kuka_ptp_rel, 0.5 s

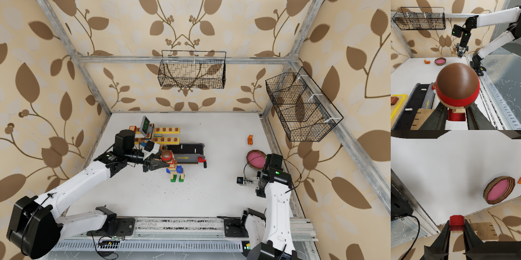R joints -20 50 41 -66 5 -100, 150 -379 121, 21 -18 -96, 95 -18 24, 23. L joints -25 69 46 -8 66 30, 207 43 263, -6 -97 -22, -100 6 0, 31. Camera -112 -76 867, 63 1 -78, 1 -100 0

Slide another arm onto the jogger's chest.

R: PTP_REL {A1 18.72, A2 1.51, A3 6.44, A4 5.67, A5 -20.20, A6 22.36}
R: GRIP(0.0)
L: GRIP(6.4)
